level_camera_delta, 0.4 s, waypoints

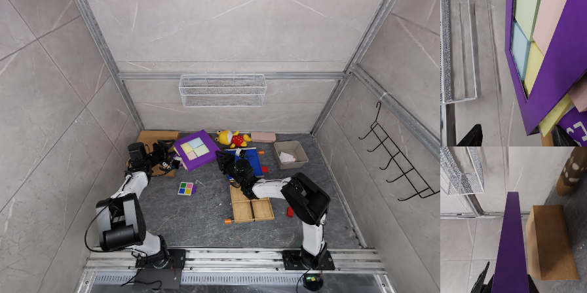R -14 693 535, -62 3 79, 2 100 -3, 23. L -231 663 558, 57 26 78, -13 97 -22, 64. Camera 892, 0 76 65, 100 0 0

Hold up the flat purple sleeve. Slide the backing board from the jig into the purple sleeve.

R500500500500500500477 L499496502501500500499
